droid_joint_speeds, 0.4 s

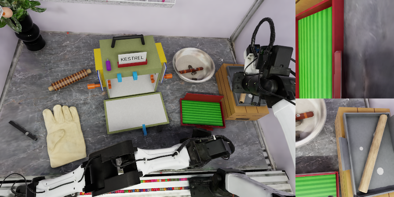R joints -7 73 71 -50 12 -6, 330 -376 229, 56 -27 -78, -15 -96 22, 18. L joints -80 142 110 -16 -32 39, 201 -278 33, 61 -45 -65, -70 7 -71, 19. Camera 12 22 734, 44 -10 -89, -5 -99 9

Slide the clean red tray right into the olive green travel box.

[0.00, 0.00, 0.00, 0.00, 0.00, 0.00, 0.80, 0.02, 0.06, 0.06, 0.01, 0.01, 0.00, 0.80]
